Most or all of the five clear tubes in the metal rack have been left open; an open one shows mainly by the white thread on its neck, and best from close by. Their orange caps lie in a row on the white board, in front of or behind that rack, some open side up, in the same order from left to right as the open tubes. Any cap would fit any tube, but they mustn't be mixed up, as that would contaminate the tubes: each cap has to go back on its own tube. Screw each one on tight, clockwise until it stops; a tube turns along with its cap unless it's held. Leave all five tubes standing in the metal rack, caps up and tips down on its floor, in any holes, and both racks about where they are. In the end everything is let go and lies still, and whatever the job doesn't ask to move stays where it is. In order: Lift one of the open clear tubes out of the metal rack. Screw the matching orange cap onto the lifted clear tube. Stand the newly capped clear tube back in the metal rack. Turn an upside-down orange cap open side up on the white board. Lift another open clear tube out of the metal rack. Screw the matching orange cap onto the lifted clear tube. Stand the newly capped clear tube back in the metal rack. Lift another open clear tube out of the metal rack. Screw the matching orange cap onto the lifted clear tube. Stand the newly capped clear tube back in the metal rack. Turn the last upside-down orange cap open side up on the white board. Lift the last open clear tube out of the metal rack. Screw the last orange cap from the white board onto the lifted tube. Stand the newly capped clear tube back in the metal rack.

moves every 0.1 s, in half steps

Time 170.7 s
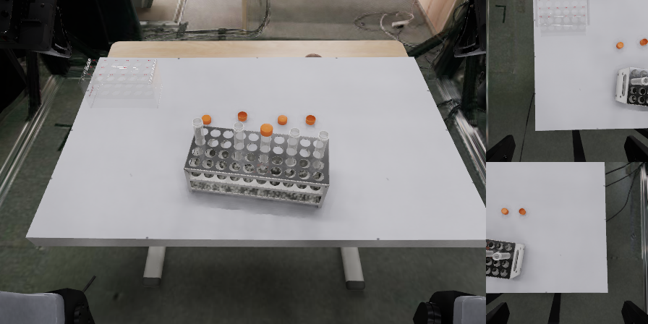C554 R572561332501588547600499500094 L436564335502589545600500496095

R475510509512490501495 L515514504500504500495
R450520516526478504495 L531528510500508500495
R430524520537468505493 L543538514503510501491
R421510529547462508495 L546530519507508501494
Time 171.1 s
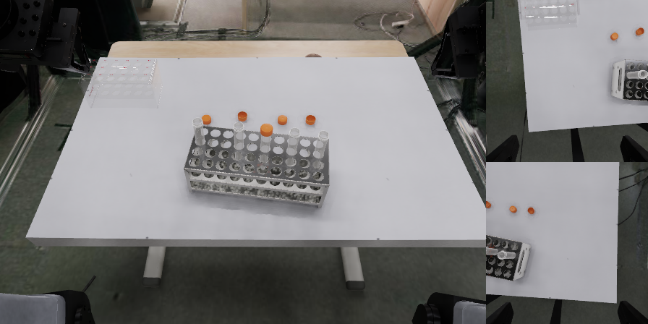C554 R566567332495585553600500509087 L442571335506591541599498490087

R419500538553460507493 L545522522512506501491
R417500545553460507495 L542520525513506501494
R417502545553458507492 L542524525513506501491
R417498545554458509495 L541524528512506501493
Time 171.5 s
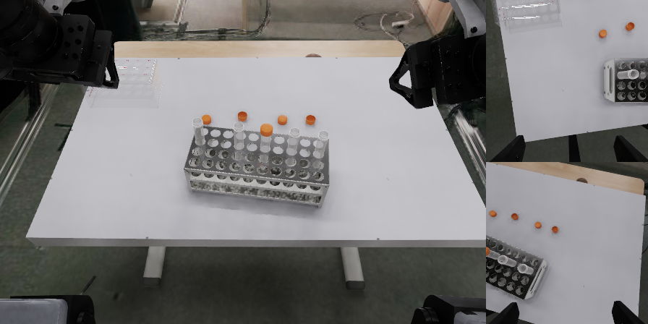C554 R554573335481572567596499528077 L450578336509591541599498483076

R417492545554458509493 L543524527513506501491
R416488542556458508495 L543522529513506501494
R415486540556456508493 L543526529513504501491
R416486537556456508495 L543522529513504499493
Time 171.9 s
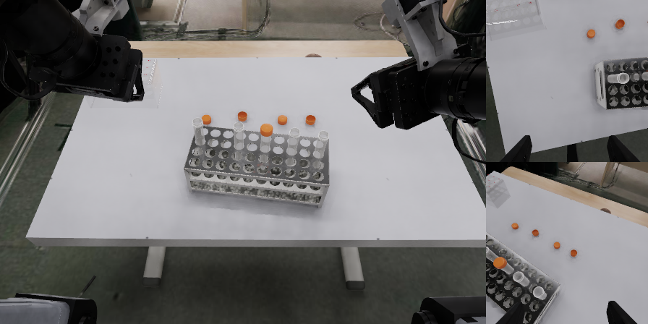C554 R543579340465557574589495546068 L458585338511591541597499477065

R415482536559456509493 L544524531513504499491
R412480535559456509495 L544526531511506500494
R413478530561456508493 L544530531511506500491
R413476530561456508495 L545534532508506499493
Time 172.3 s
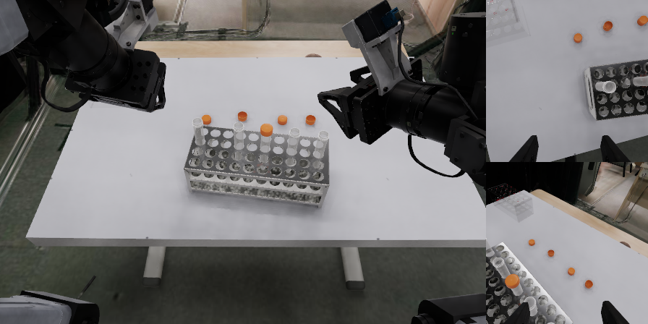C554 R531584343448541575578487561060 L465591340514590542596499471053

R414478527561456508493 L547536532508506499491
R415476525561456510495 L547534532508506499494
R437464517550466509500 L534520527508502499500
R444460512550468509495 L529516526510502498494
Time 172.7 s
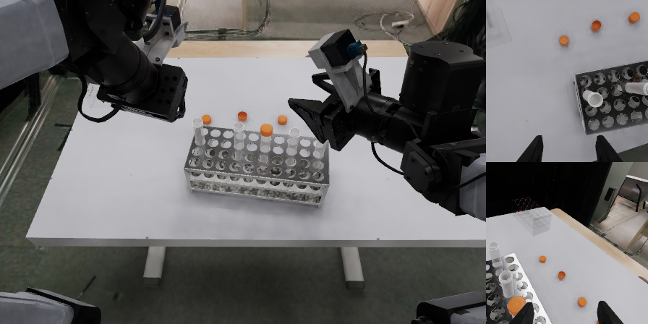C554 R521588347434526571567478570053 L472597343516589542594499466045

R447456508548470509495 L527516525510502498494
R443474505543470507500 L529520522508504499500
R458480499533478505500 L523514518
R463474497531480506495 L519510518506500499493
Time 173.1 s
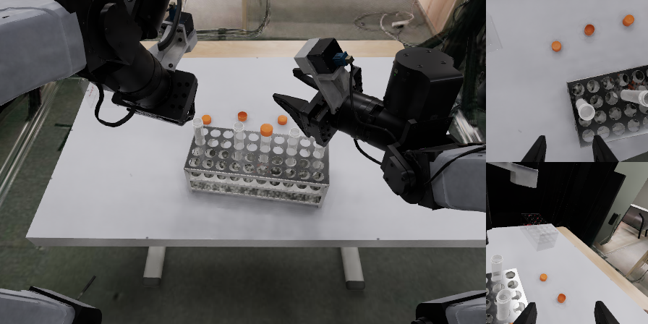C554 R514588349426514566560469573048 L475600344518589543593499464040

R468472497528482505495 L516508517506500499493
R468484497526482504500 L517512514
R470490496521484502500 L515512513
R472488495521484502500 L515510513503500501500
